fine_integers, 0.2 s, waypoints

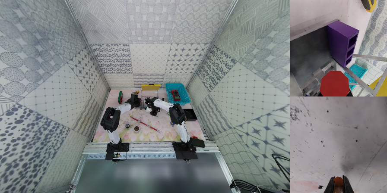R 308 -59 34, -8 -16 -98, 87 -49 1, 12. L 455 116 101, 66 -35 -67, 71 0 70, 18. Camera -113 57 887, 63 -1 -77, -1 -100 0
30830,-5856,3404,26201,15401,-2255,1164,45502,11551,10127,17671,15261,3804,1799

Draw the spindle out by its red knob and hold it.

29711,-7344,1533,25936,14995,-3471,0,45501,11551,10127,17671,15261,3804,923
